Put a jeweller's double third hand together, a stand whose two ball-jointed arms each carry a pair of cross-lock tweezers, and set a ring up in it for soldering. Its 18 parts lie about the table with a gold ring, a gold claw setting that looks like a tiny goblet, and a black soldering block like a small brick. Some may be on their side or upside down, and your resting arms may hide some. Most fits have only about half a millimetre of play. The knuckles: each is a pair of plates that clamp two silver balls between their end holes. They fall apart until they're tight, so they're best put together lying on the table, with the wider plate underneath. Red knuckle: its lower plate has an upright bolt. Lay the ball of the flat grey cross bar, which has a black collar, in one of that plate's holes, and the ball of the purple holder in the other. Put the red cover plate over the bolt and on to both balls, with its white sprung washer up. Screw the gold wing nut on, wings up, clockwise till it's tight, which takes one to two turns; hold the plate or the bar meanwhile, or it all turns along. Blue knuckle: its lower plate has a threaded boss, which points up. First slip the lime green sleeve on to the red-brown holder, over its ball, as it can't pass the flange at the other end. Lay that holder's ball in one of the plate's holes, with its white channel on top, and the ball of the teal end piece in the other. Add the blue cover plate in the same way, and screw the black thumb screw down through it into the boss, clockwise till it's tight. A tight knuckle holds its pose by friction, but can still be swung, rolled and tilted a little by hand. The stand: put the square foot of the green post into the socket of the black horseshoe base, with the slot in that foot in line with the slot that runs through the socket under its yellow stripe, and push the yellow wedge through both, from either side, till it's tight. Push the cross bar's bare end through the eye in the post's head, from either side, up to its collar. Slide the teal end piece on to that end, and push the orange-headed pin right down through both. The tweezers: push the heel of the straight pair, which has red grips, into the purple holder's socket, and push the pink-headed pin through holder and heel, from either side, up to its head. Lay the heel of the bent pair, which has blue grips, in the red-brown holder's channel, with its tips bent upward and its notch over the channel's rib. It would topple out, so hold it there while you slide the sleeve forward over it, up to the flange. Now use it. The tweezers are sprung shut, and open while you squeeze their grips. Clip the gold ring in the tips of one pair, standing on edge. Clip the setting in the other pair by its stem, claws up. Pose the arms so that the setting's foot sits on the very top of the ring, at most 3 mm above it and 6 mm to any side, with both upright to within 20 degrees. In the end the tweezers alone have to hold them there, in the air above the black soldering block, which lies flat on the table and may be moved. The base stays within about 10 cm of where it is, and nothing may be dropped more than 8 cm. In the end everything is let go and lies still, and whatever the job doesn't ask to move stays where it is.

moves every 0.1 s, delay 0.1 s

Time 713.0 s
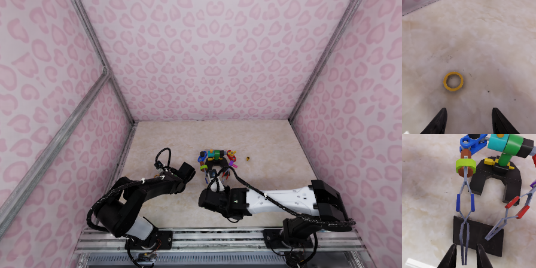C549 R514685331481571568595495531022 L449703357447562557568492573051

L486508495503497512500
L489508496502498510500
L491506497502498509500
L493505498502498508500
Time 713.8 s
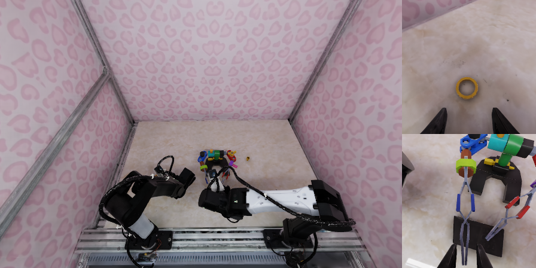C549 R514685331481571568595495531022 L444708355437553557566498575051

L496499498501499505500
L496499497500499505500
L496500497500499505500
L496500497499499505500
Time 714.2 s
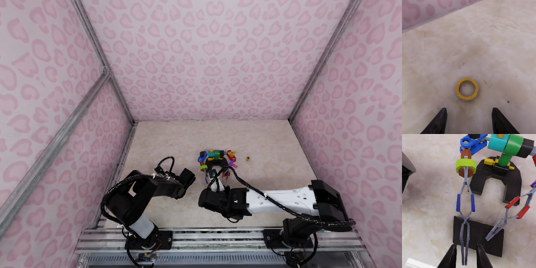C549 R514685331481571568595495531022 L444708355437552558566497575051

L496501497499499504500
L497501497
L498500498
hold
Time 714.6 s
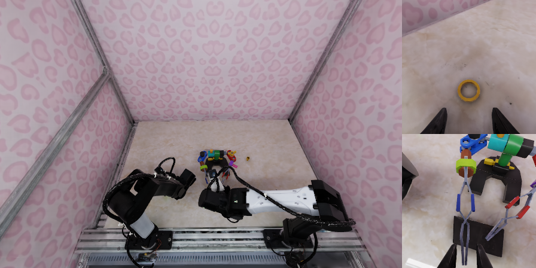C549 R514685331481571568595495531022 L444708355435550557565499576051

hold
hold
hold
hold
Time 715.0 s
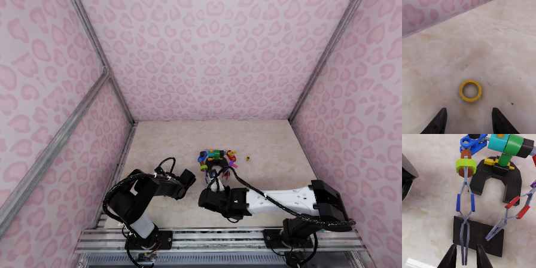C549 R514685331481571568595495531022 L443708354434549557565500576051

L494505505
L489509509500501500500
L487511512
L489509515
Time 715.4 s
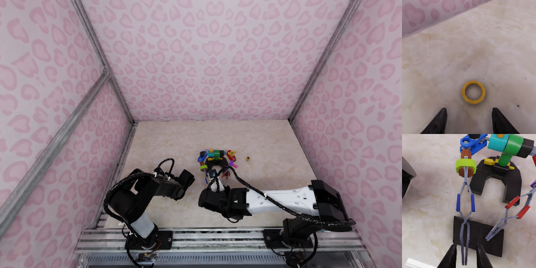C549 R514685331481571568595495531022 L441710354433549556565501576051

L495506517501503498500
L498505516501504497500
L498505514501503497500
L498506513501503497500
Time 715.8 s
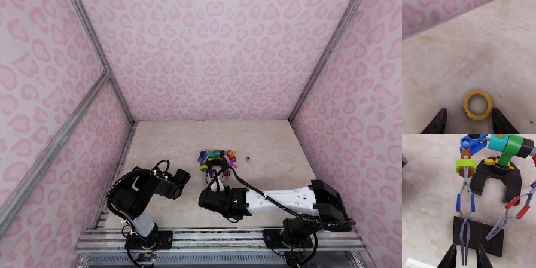C549 R514685331481571568595495531022 L437712357433548556565502576051

L498506512501503497500
L499505510501503497500
L500503510501503497500
L501503510501502496500
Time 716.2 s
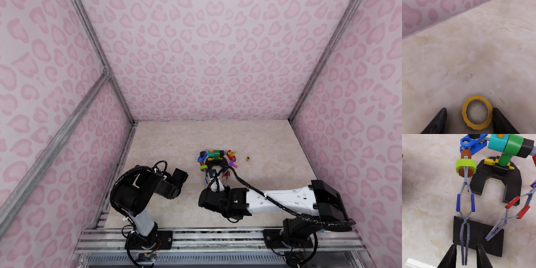C549 R514685331481571568595495531022 L436713359433548557566502575051

L502502509501502497500
L502502507500502497500
L503501506500502497500
L502501506501502497500
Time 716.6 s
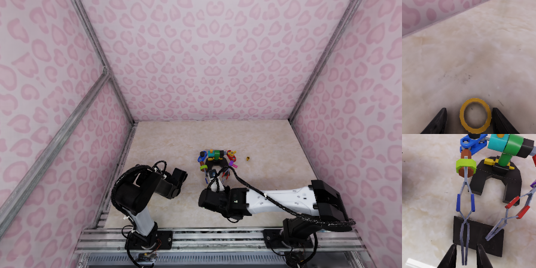C549 R514685331481571568595495531022 L435714359433548557566502575051

L502501506501502497500
L502501505500502497500
L502501503
hold
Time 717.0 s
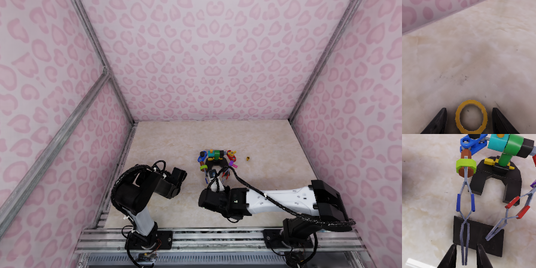C549 R514685331481571568595495531022 L436714361435549558567500575051

hold
L501500500500500499460
L500500500500500499460
L500500499500500500467
